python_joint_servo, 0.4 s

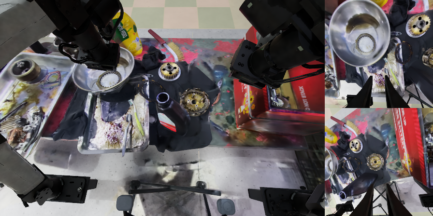R joints 44 104 114 -82 12 64, 303 -153 263, 37 8 -93, -32 -92 -21, 25. L joints -31 113 116 -83 -10 -27, 365 216 210, 24 5 -97, -4 -100 -6, 26. Camera 61 19 572, 42 5 -91, 5 -100 -3
right.servo_j([0.775, 1.810, 1.993, -1.423, 0.208, 1.111])
right.gripper.move(0.025)
left.servo_j([-0.537, 1.972, 2.030, -1.443, -0.168, -0.470])
left.gripper.move(0.026)

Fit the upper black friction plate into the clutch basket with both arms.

right.servo_j([0.853, 1.933, 2.039, -1.328, 0.238, 1.292])
left.servo_j([-0.594, 2.158, 2.197, -1.501, -0.194, -0.543])
left.gripper.move(0.025)
